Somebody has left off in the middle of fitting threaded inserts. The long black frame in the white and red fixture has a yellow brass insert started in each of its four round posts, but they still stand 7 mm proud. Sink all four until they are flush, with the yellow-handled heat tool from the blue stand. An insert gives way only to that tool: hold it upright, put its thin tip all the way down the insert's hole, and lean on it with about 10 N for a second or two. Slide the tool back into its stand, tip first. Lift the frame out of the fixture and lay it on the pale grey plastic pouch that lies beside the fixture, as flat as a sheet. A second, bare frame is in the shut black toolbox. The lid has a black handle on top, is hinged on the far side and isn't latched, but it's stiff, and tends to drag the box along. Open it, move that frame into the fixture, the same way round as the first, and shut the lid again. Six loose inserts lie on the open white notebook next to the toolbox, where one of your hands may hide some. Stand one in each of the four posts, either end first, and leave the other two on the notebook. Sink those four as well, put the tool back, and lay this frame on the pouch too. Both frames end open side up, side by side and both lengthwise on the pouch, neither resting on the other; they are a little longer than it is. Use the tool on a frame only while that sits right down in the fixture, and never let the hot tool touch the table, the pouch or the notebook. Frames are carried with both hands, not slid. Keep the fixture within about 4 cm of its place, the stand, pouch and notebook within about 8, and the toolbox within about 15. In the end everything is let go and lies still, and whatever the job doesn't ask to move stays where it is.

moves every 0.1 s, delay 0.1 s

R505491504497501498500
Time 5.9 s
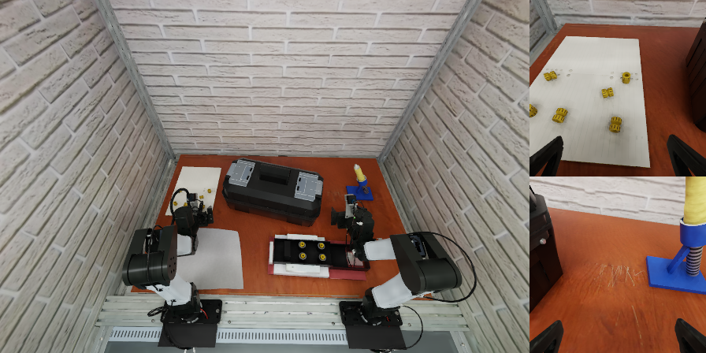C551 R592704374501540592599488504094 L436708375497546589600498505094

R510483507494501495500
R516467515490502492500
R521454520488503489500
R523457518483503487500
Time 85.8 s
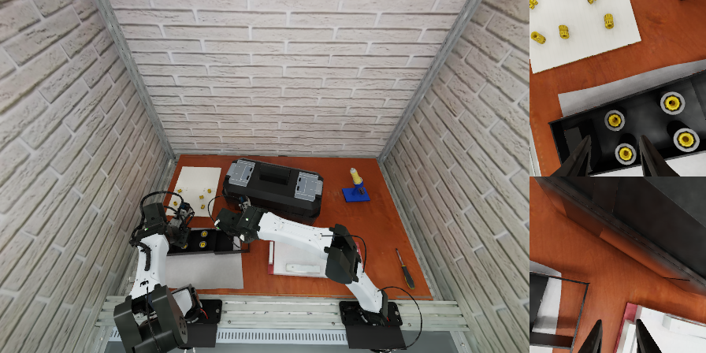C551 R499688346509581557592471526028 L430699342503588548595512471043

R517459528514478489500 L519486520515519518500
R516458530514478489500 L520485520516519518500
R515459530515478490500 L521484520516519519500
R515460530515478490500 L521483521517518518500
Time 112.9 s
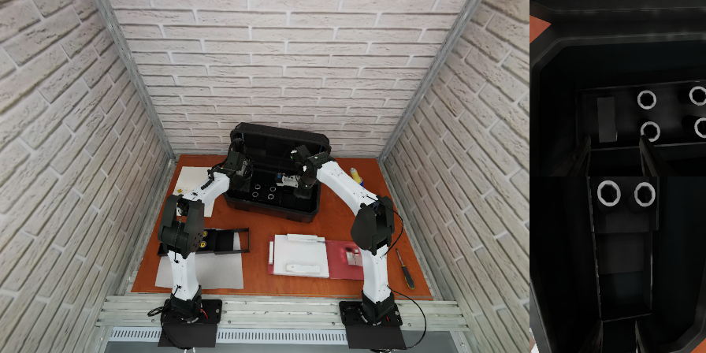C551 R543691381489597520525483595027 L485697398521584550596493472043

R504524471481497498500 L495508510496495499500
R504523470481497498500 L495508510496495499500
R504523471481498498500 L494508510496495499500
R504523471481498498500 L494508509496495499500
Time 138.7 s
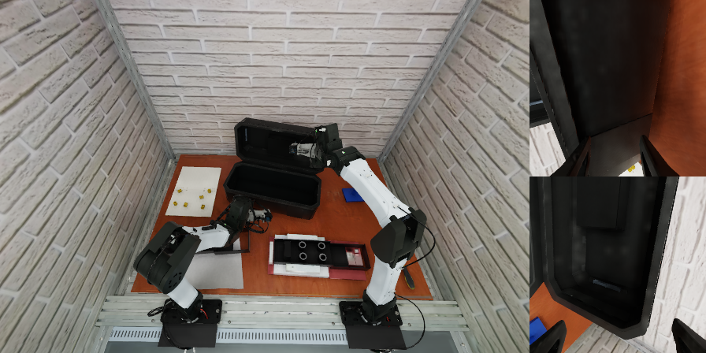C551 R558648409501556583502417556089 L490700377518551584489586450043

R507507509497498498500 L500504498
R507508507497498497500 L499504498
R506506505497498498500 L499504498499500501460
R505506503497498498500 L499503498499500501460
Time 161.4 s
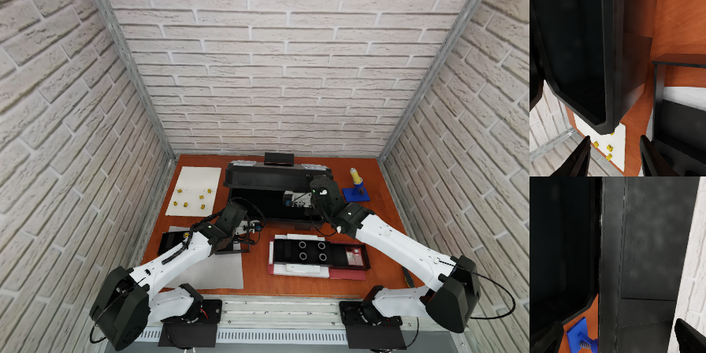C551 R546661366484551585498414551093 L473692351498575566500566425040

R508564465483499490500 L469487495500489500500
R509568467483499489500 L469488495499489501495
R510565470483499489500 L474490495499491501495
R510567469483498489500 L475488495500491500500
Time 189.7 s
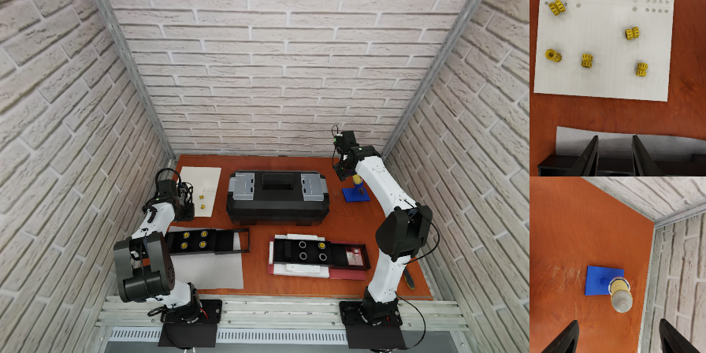C551 R596669396541577548583446515067 L424704366498591542600499507029

L472495533507493501500
L466497538507492501500
L472496531506493501500
L472497529506492501500
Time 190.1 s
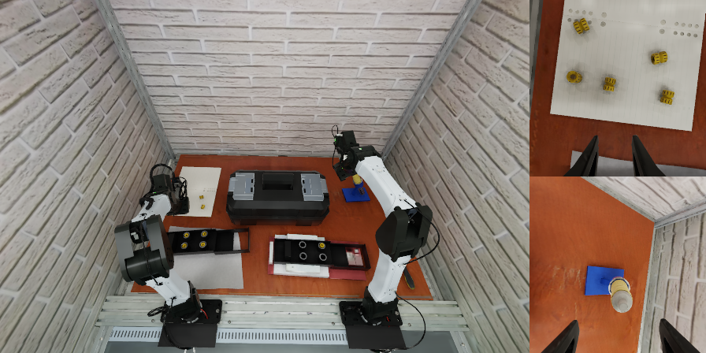C551 R596669396541577548583446515067 L417706373495590543599500511029

L473496529506492501500
L471497530506491502500
L472497526505491502500
L478495520505492502500
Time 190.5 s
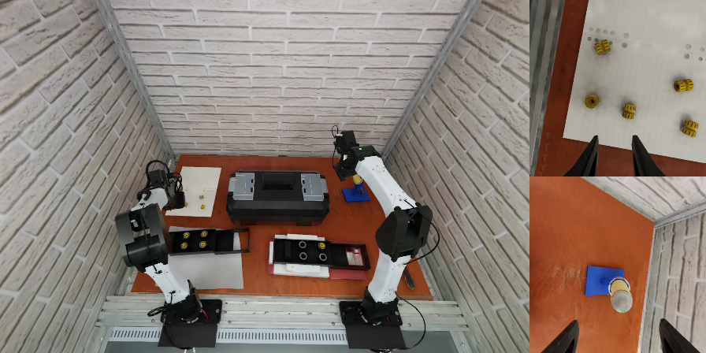C551 R596669396541577548583446515067 L411708381493590544599499517029

L483497515505494501500
L487500511504495501500
L489502509504496501500
L490501509504496501500
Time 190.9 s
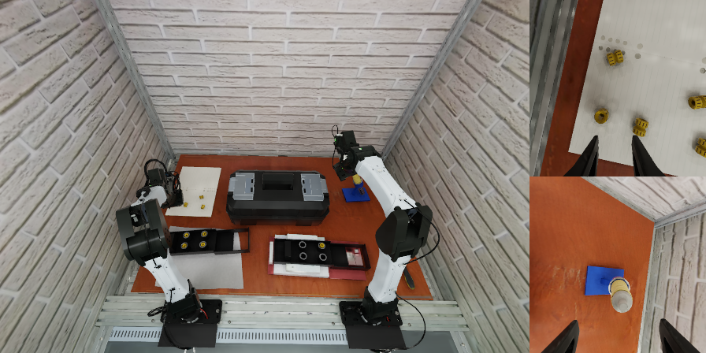C551 R596669396541577548583446515067 L408711384492590544598499520029

L489499510505496502500
L489499509505496502500
L490501509505496502500
L490500507504496501500
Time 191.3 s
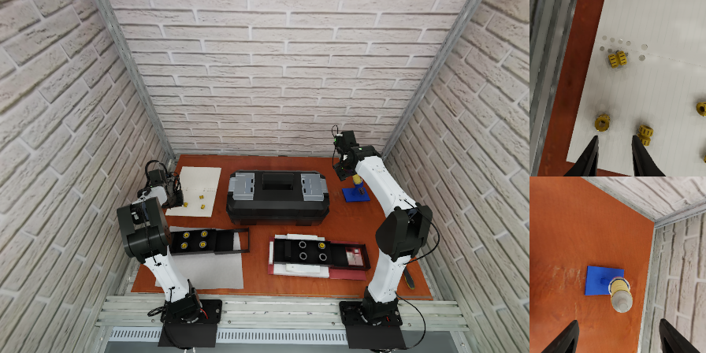C551 R596669396541577548583446515067 L407713385491589544598499521029

L492499506503496501500
L493497504503497501500
L493495504504497501500
L493494505504497501500
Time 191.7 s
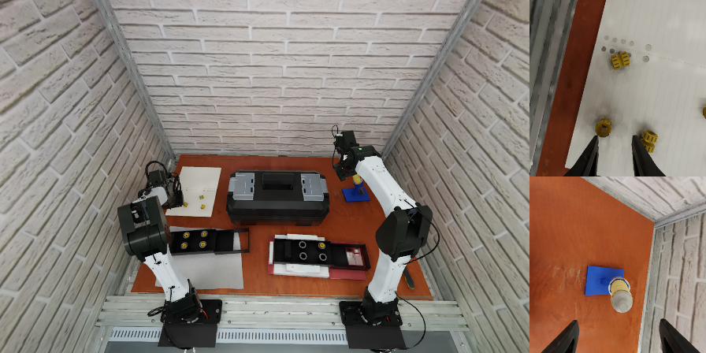C551 R596669396541577548583446515067 L406714386491589544598499522029

L493494504503497501500
L495495503503497501500
L497495502
L498496502
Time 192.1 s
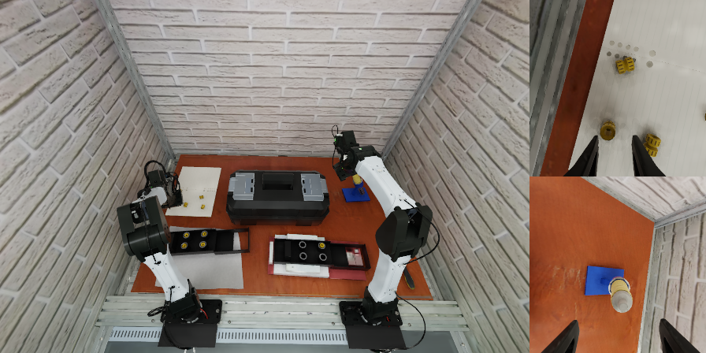C551 R596669396541577548583446515067 L405714387489588546597499524029

L499497500
L500498499
L500498499
L500499498
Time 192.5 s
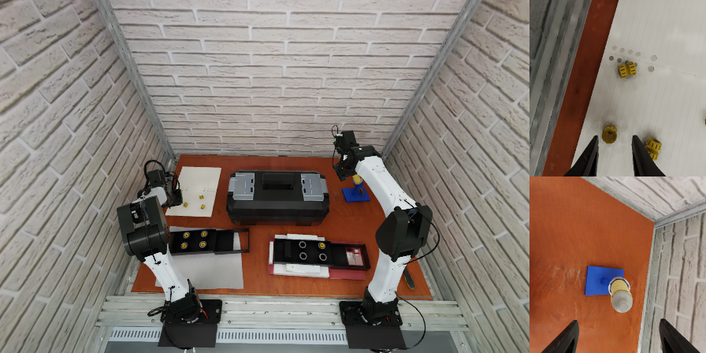C551 R596669396541577548583446515067 L404713387489588547597499525029

L501499498
L501499499
L501498499
L501497500
L501497500
L500498500
hold
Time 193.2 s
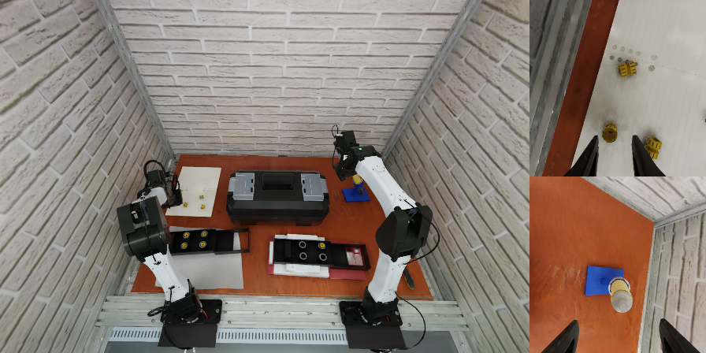C551 R596669396541577548583446515067 L404713387489588547597499525029

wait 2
L499505499
L498509499
L497511499
L496512501
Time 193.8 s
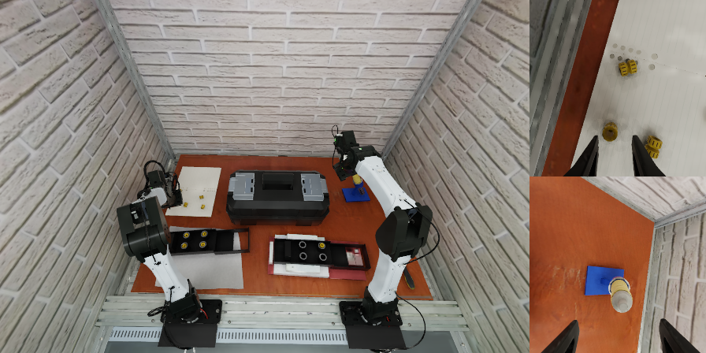C551 R596669396541577548583446515067 L404714386489588547597499525029

L496511502
L497514502
L498518500
L499520499
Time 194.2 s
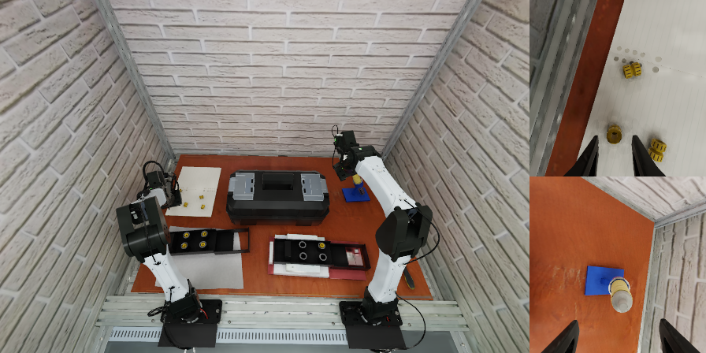C551 R596669396541577548583446515067 L403714387487587548597500526029

L499520499497501499500
L499519500497501499500
L499517500497501499500
L499515500
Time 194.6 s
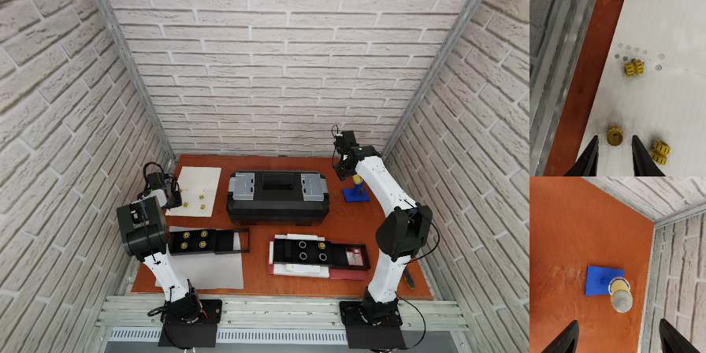C551 R596669396541577548583446515067 L403715386488587548597500526029

L499514500
L499514500
L499511500
L500506501
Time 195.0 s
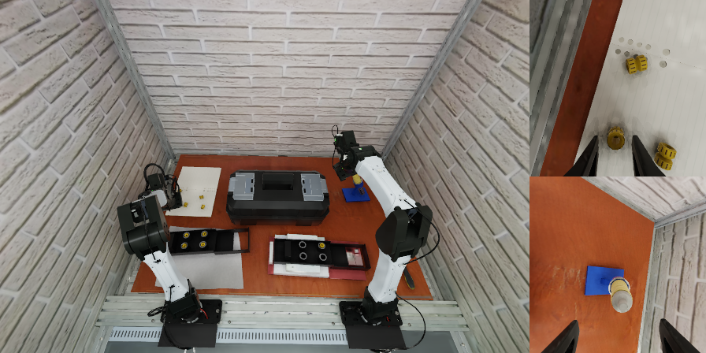C551 R596669396541577548583446515067 L403719386488588546597499526029

L500500503
L500498503
L500498503
L500498502
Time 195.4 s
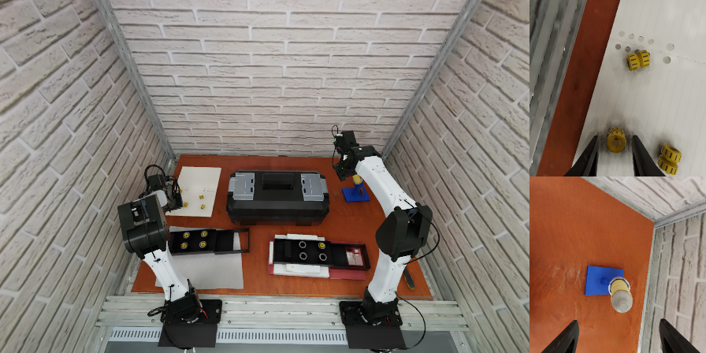C551 R596669396541577548583446515067 L403719386488588546597500525029

L500498502501501500480
L500498502501501500480
L500498502501500500489
L500498501501500500495
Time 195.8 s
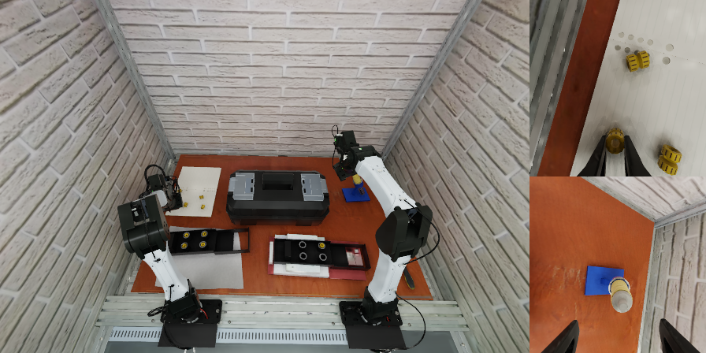C551 R596669396541577548583446515067 L403719386488588546597500525015

L500499501501500500495
L500499501500500500495
L501499501500500500504
hold
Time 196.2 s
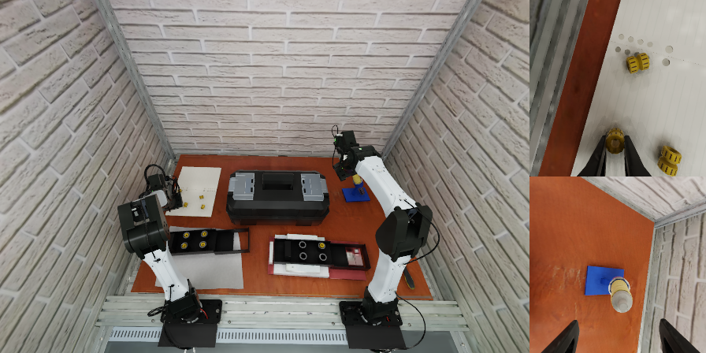C551 R596669396541577548583446515067 L402719387488588547597500525015

hold
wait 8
L500486499
L500471499
L511460489501503500500
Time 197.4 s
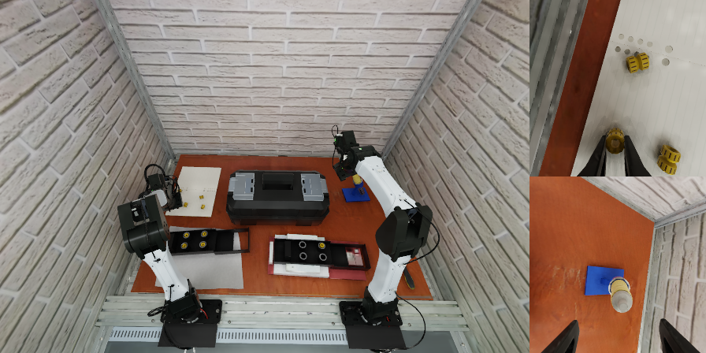C551 R596669396541577548583446515067 L403718386489589545597500525015

L523452480502506501500
L532457470502509501500
L538470466501511500500
L540486464499512499500
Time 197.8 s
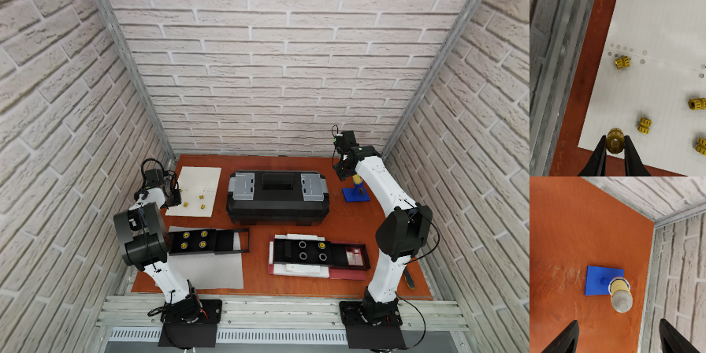C551 R596669396541577548583446515067 L409704381490587549598501520015

L531496470497509499500
L530494472498509499500
L531489473500510500500
L536487467501511500500
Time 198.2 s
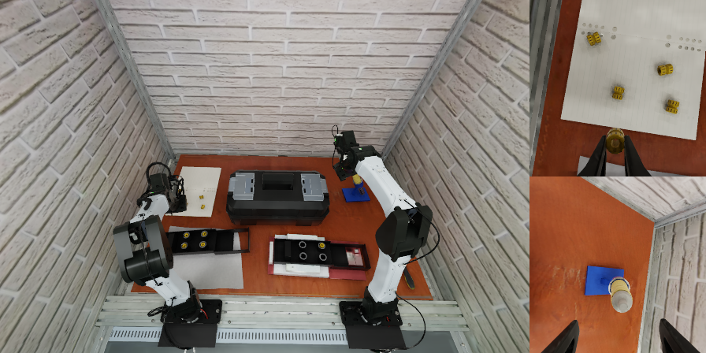C551 R596669396541577548583446515067 L417703373494588547599500513015

L529488474501509500500
L529489474501509500500
L530492472500509500500
L536493465499511499500
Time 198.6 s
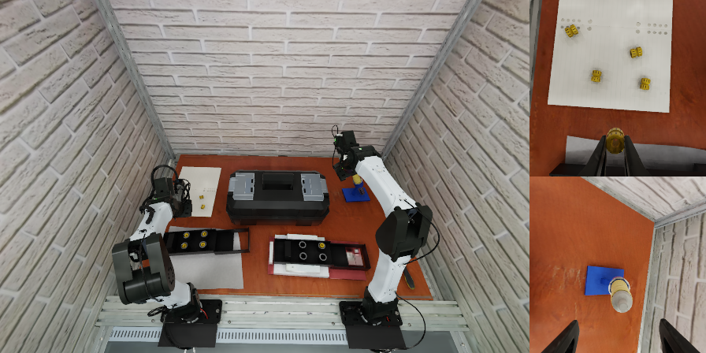C551 R596669396541577548583446515067 L427699365498587548600500503015

L529493472499509499500
L529493474499509499500
L531496472499509500500
L538497467498510500500
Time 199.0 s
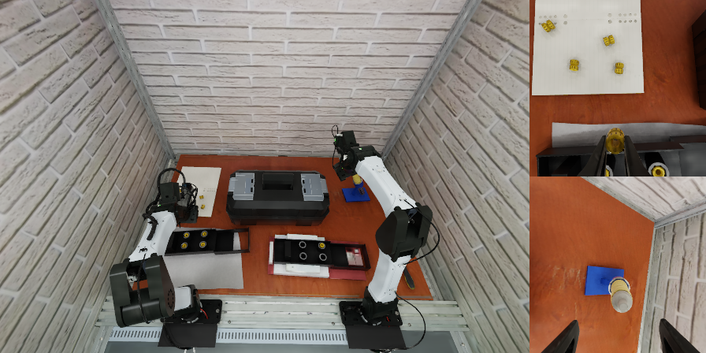C551 R596669396541577548583446515067 L435695359503587549600500495015

L528497473499507500500
L526497475499506500500
L527499474498505500500
L534499470498507500500
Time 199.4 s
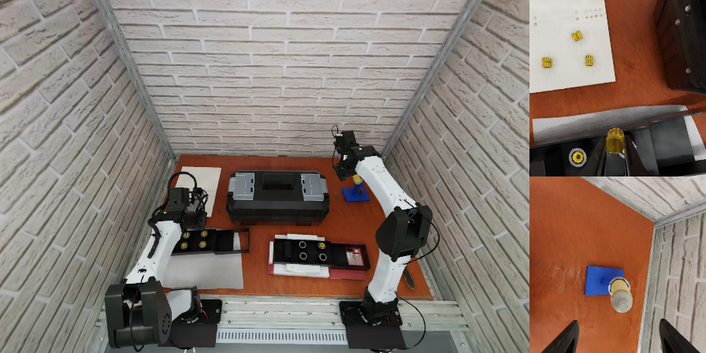C551 R596669396541577548583446515067 L445693352508587549599500483015

L525500476498504500500
L523501477498503500500
L525503477498503501500
L529502476498505501500
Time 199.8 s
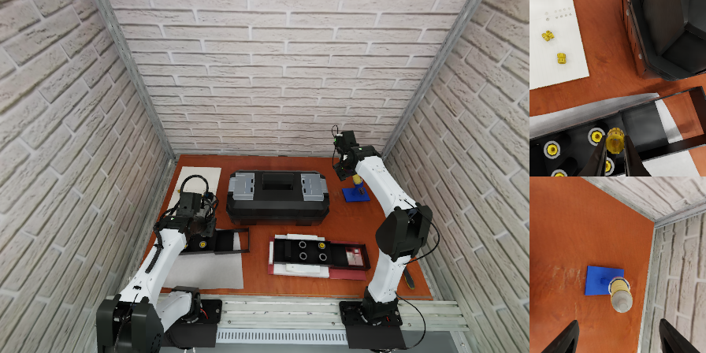C551 R596669396541577548583446515067 L456691346513587548597500474015

L533501477499505500500
L532501479499504501500
L527502482499502501500
L527502483499502501500
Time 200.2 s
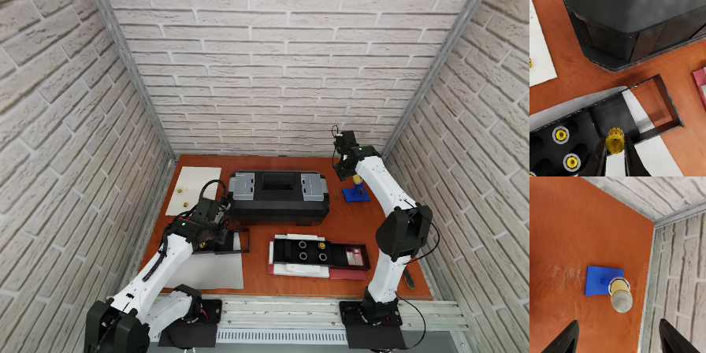C551 R596669396541577548583446515067 L469690339519587545593499463015

L528501486500501501500
L527500488501502501500
L531499491501502500500
L533496495502502500500
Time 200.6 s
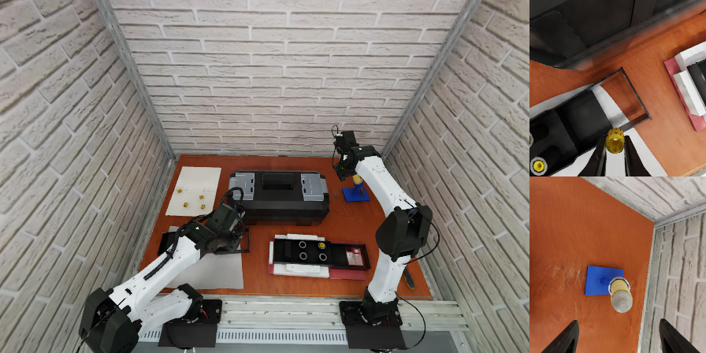C551 R596669396541577548583446515067 L480692333522589541589499455015

L538494497503503499500
L527494500504501499500
L528494502504500498500
L532494501504501498500
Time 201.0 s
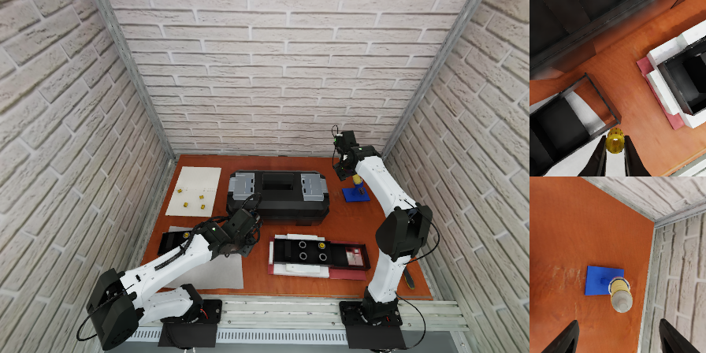C551 R596669396541577548583446515067 L491693330523590538586499448015

L541494501504503498500
L533494501504503497500
L532494502504502497500
L535494501504503498500
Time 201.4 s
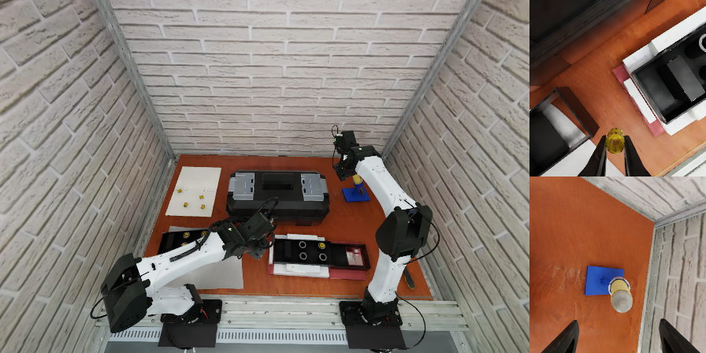C551 R596669396541577548583446515067 L502693328526590536582499443015

L543495500504505498500
L535495501504504497500
L533495501504503497500
L536494500504503497500
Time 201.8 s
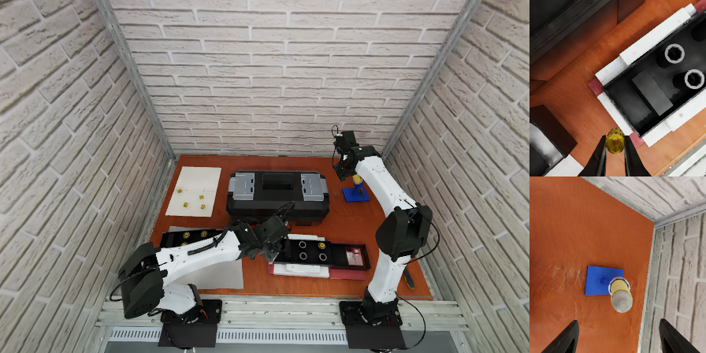C551 R596669396541577548583446515067 L514694326529590534577500437015

L544494498503505498500
L535495500503504498500
L533496500503504498500
L535496499503505498500
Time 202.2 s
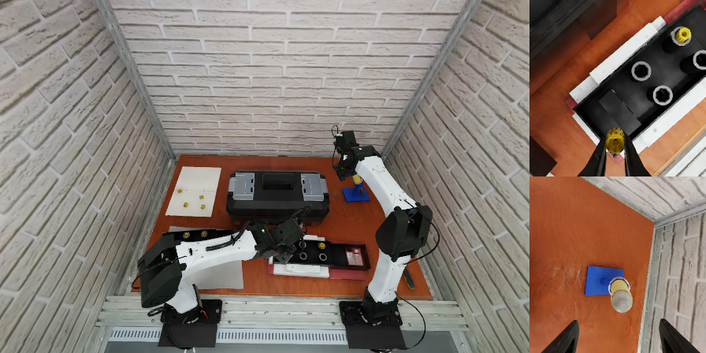C551 R596669396541577548583446515067 L526694325531589533573499432015

L544497496503506498500
L535497498503505498500
L534497498503505498500
L535496498502506498500
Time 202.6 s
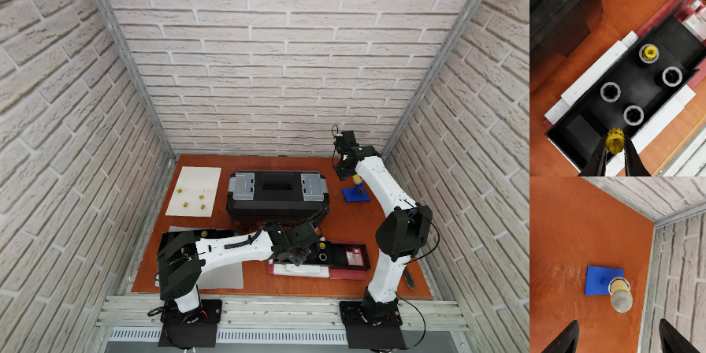C551 R596669396541577548583446515067 L538694323534589531568499427015

L544497496502508499500
L534498495502507499500
L530502493501508500500
L527503493501507501500
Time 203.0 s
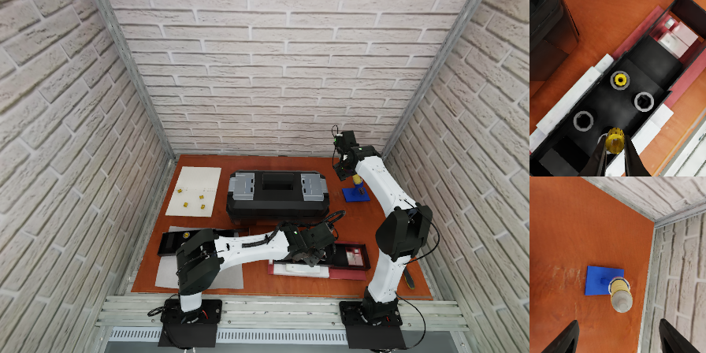C551 R596669396541577548583446515067 L551694322538588529563499422015

L530502495501508500500
L527503494501507501500
L515503495501506501500
L508506497501504501500
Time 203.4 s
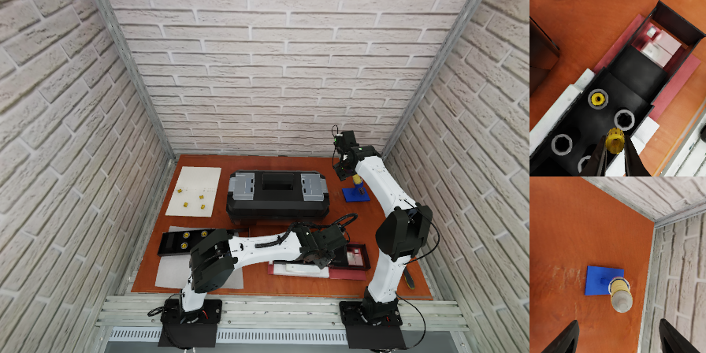C551 R596669396541577548583446515067 L559695321540588527559499419015

L503510497
L502512498
L503514498
L502515498
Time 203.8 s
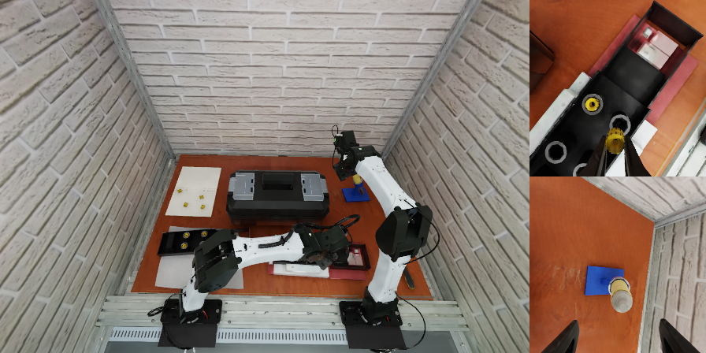C551 R596669396541577548583446515067 L561696320540588527558499418015

L501517497
L500517497
L500516497
L500512498
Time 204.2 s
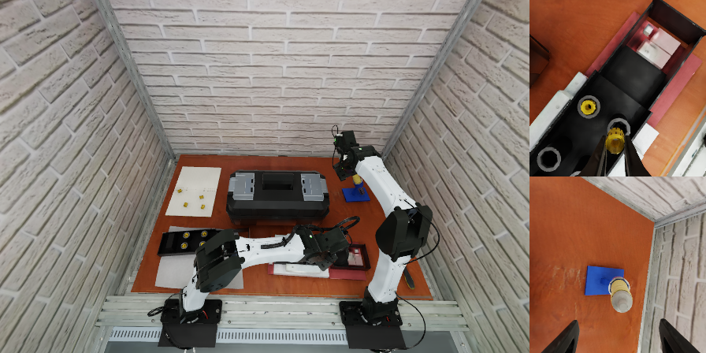C551 R596669396541577548583446515067 L561699320540588527557499418015

L499509498
L499508498
L498508498
L498508498
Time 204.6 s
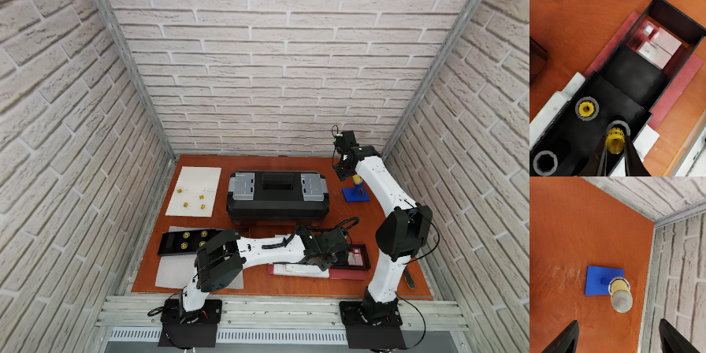C551 R596669396541577548583446515067 L562700320540587527557499418015

L498506498
L500503499
hold
hold
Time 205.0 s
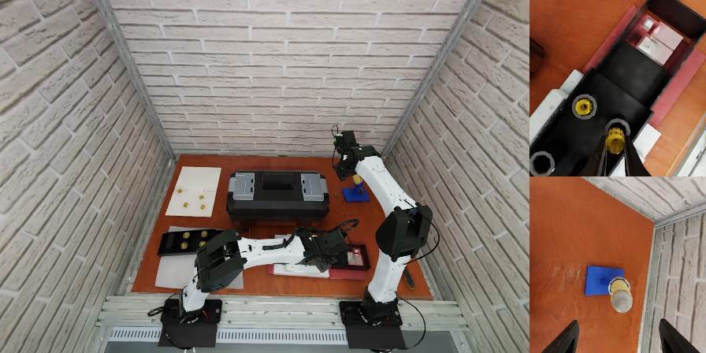C551 R596669396541577548583446515067 L561701320540588527556499417015

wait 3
L499502499
L500505499500500501500
L500506499
L500507499499500502500
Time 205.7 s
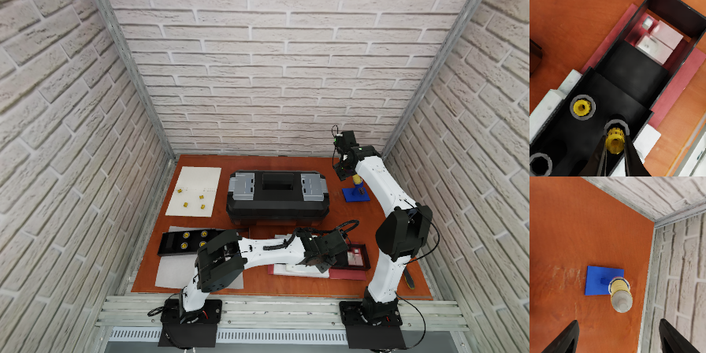C551 R596669396541577548583446515067 L561702319540588526556500417015

L500505500
L501504501
L502502501
L502501502
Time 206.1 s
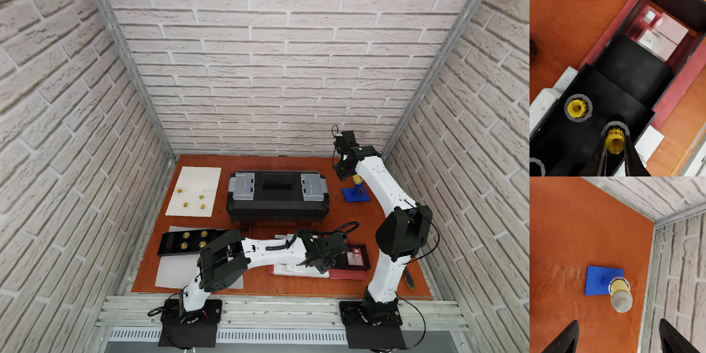C551 R596669396541577548583446515067 L561705319538589526556500417015

L502501502
L502502502500499501500
L502502502
L502502502
L501502501
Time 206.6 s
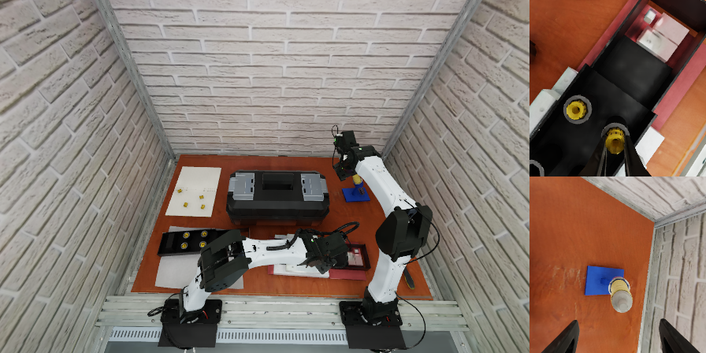C551 R596669396541577548583446515067 L562705319538589526556500417015

L501502501
L501502501
L501501501
L501501501
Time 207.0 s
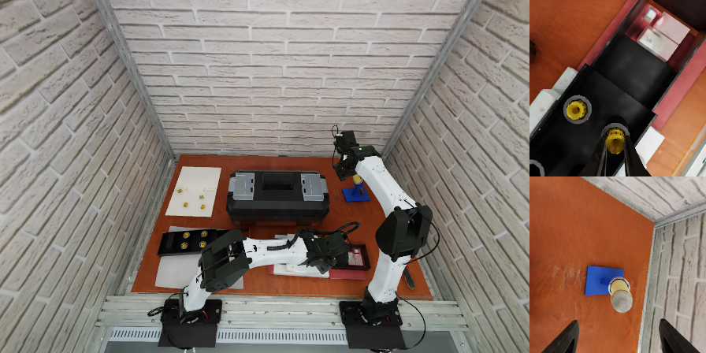C551 R596669396541577548583446515067 L562705319537589526556501417015

L501501501
L501501501500500500514
L501501501
hold
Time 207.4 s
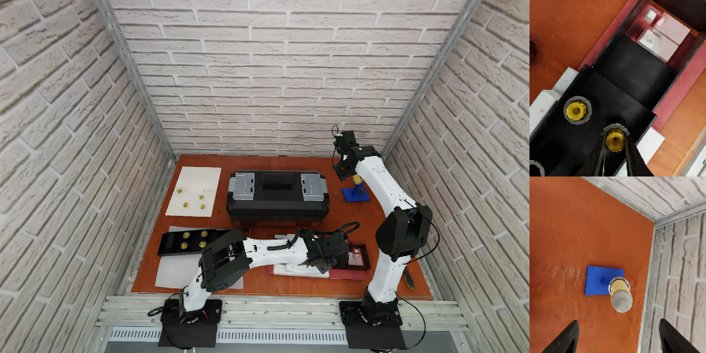C551 R596669396541577548583446515067 L562705320537589526556501417023

L499501500499499500491
L499501500499499500490
L499501500499500500493
L497502500
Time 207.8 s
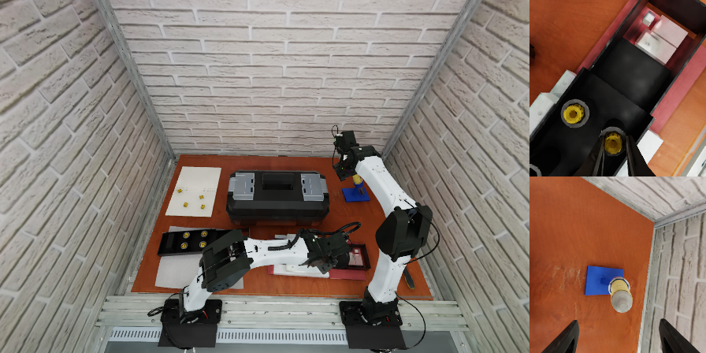C551 R596669396541577548583446515067 L563705319538589526556501417020

L498502500
L498502499
L498497499499500500508
L498492499499500500508
L493476500500499500508
L488459501
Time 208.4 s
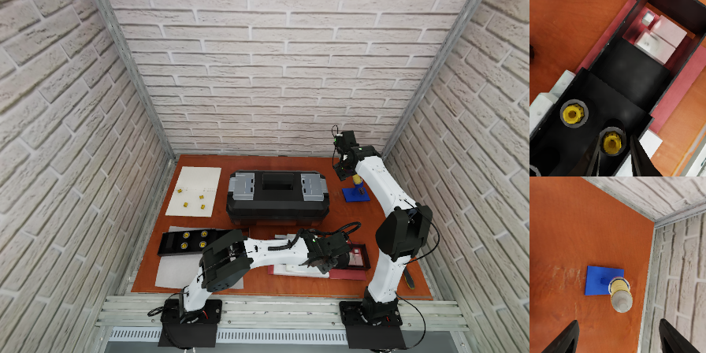C551 R596669396541577548583446515067 L563705319538589526556501417027

L476458504501497498500
L465459507503494495500
L462464509504493494500
L459472511505492494500
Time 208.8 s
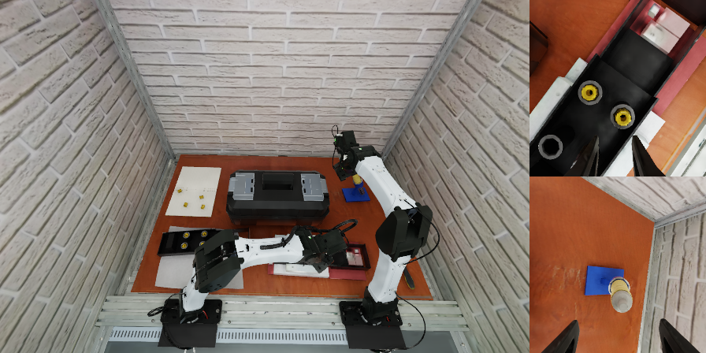C551 R596669396541577548583446515067 L555700319535590526557501418029

L461478513505492494500
L460482512505492494500
L460479514506492492500
L461476514507492491500
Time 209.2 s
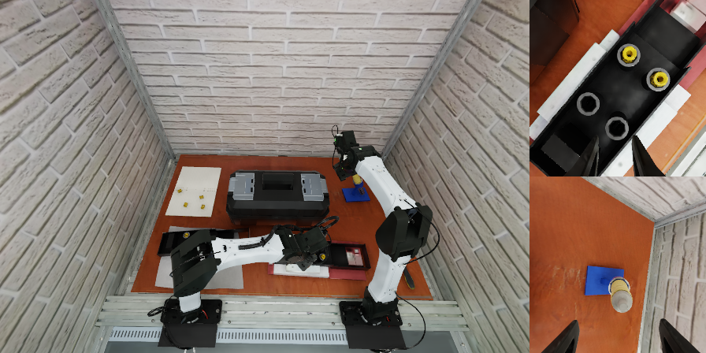C551 R596669396541577548583446515067 L542699321533590529562503422029

L459476515507492491500
L472478513507493492500
L471480512507493492500
L468483511507494493500
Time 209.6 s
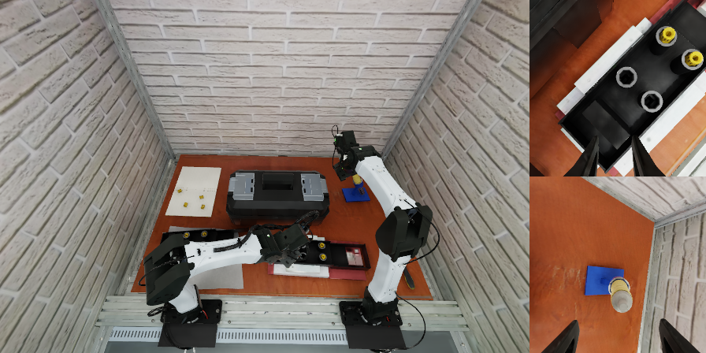C551 R596669396541577548583446515067 L529696324535587535568503427029

L457484512507492493500
L467482512506494494500
L469482512507494493500
L467485512507495494500
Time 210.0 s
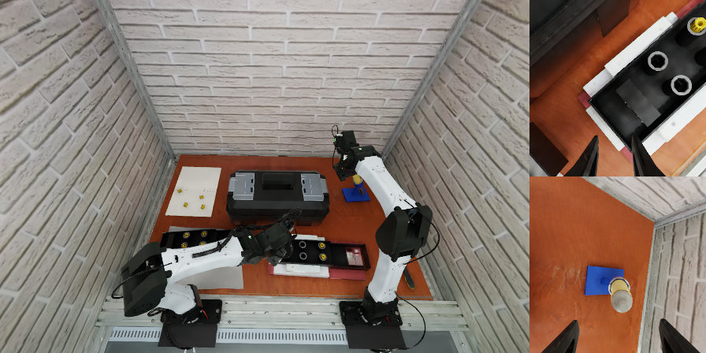C551 R596669396541577548583446515067 L518695326535585539573502432029

L456488511507494495500
L467486509506496495500
L469485508506497495500
L467489507506497496500
